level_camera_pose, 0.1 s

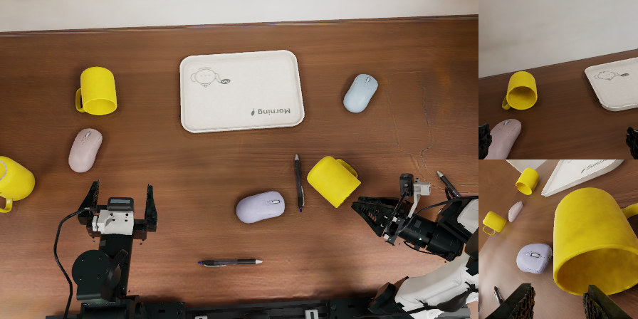R 259 826 205, -83 24 51, 51 72 48, 32. L -223 723 211, 0 10 99, 98 21 -2, 88. Camera 907, 0 94 35, 100 1 0
R565707301417524551551572548032 L444681303500510599598521498088

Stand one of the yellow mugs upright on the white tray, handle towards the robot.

R564707301417525550550574546032
